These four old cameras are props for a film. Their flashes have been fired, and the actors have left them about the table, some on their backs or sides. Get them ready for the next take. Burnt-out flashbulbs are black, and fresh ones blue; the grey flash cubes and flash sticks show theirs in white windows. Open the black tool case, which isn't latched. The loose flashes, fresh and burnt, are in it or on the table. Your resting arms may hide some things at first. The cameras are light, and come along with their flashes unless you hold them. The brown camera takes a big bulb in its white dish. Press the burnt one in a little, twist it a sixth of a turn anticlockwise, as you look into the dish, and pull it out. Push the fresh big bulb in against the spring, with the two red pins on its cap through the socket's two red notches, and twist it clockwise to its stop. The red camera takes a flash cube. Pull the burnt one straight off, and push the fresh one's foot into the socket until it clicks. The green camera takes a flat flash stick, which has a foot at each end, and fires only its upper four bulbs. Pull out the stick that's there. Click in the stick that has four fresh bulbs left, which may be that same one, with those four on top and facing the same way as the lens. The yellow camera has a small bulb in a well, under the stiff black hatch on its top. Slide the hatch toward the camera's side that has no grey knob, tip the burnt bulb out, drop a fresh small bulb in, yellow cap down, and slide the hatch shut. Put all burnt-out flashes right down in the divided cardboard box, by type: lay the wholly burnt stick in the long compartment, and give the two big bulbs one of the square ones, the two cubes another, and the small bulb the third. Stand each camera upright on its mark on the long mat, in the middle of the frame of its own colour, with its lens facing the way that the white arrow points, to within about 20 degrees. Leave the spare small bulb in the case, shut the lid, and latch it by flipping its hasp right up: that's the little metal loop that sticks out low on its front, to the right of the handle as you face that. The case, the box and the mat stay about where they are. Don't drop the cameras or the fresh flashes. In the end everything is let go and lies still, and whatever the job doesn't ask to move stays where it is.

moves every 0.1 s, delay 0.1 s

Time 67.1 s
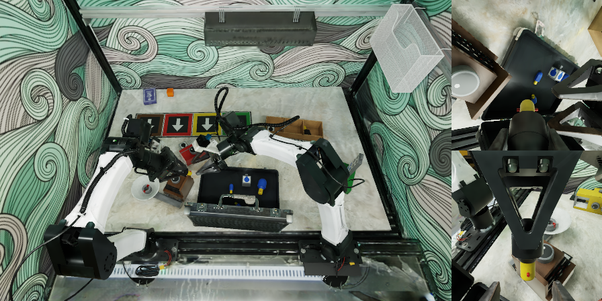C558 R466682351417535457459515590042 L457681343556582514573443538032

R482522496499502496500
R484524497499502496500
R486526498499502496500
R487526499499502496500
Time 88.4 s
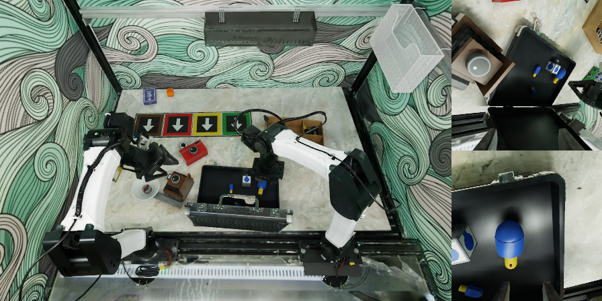C558 R536702340505599489596492474026 L451672341556581514573443538051

R491495496508504502500
R497494503507503503500
R499494505507501503500
R499493505507500503500
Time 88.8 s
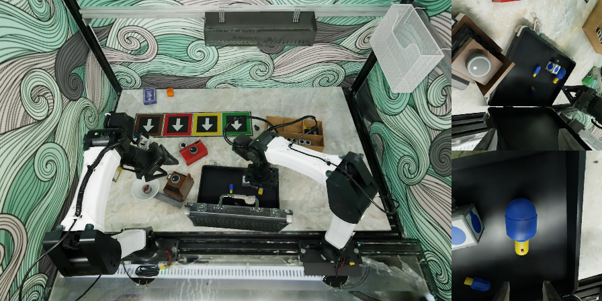C558 R532702336506599490595492471026 L451672341556581514573443538051

R499493505507500503500
R499494504506500502500
R498497503504499502500
hold
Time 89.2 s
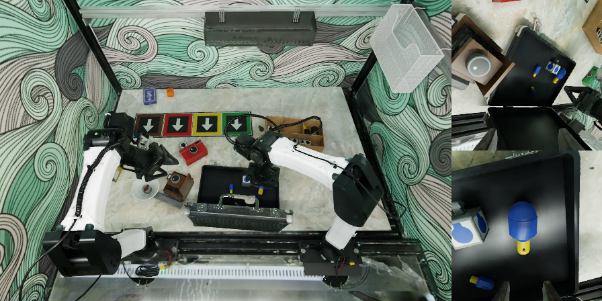C558 R532701337503600495595495470026 L451672341556581514573443538051

hold
hold
hold
hold
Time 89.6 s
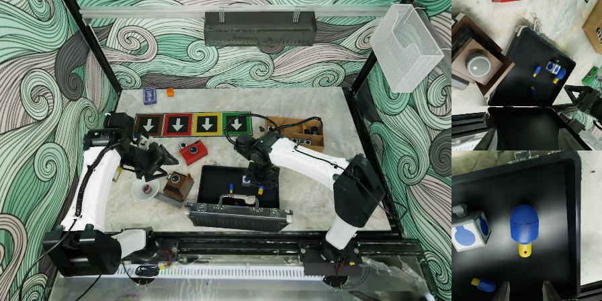C558 R532701338503600496595496469026 L451672341556581514573443538051

hold
R498504501500499502515
R495508504501499504515
R496513504502499505509
R496515505502499506500
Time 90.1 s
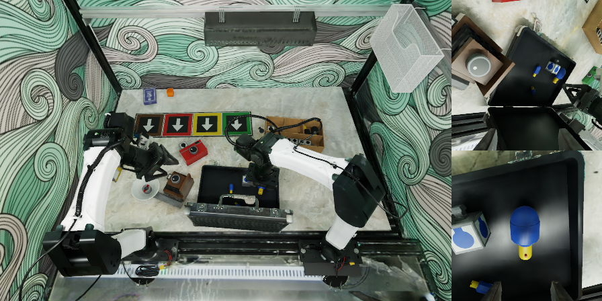C558 R532703338502600497595497470040 L451672341556581514573443538051

R496517504502499506500
R495518504501500506500
R496520504501500505500
R497521503500500504500
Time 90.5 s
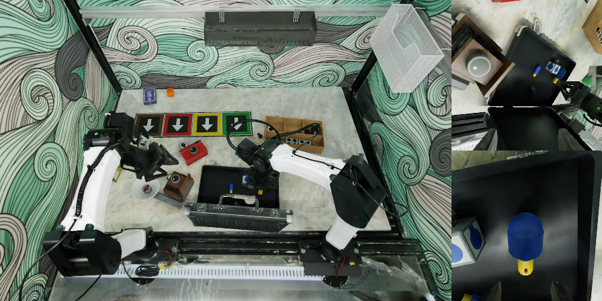C558 R532709337500600498596499471040 L451672341556581514573443538051

R498519502499501503500
R498518502
R498516502
R499515500497501500500
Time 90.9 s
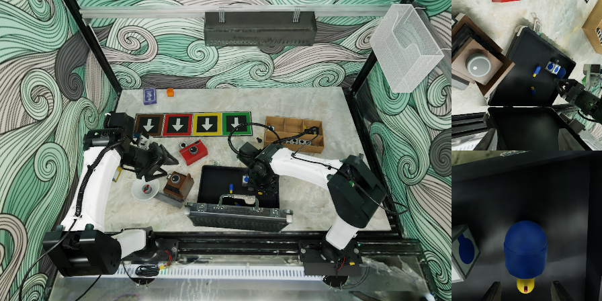C558 R532713337498600500596502472040 L451672341556581514573443538051

R500512500497501500500
R500511500496501500500
R500509499497501500500
R500509499496501500500
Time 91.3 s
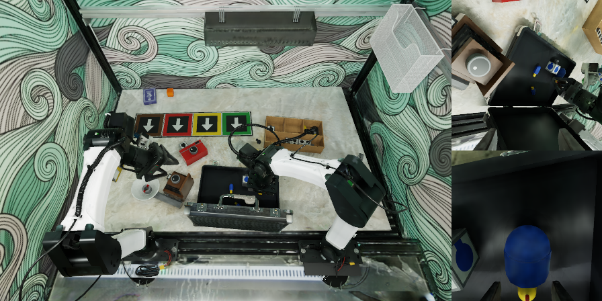C558 R532715338498600500596502471040 L451672341556581514573443538051

R501508499496501500500
R501508499496501499500
R501507499
R500503499
